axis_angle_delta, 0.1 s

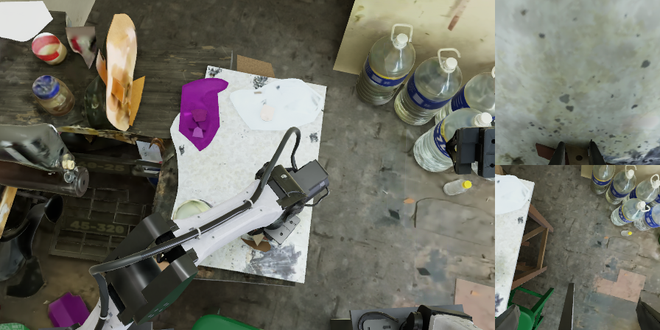R 273 -354 330, 47 -2 -88, -1 -100 1, 92. L 236 -36 25, 0 7 -100, -68 -73 -5, 17. Camera 51 3 915, 34 -1 -94, -5 -100 -1

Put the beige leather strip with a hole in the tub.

right position: 0.0 0.0 0.0
left position: -0.5 -0.2 0.4; rotation: -0.60 0.42 -0.68 1.5; gripper: 1.4
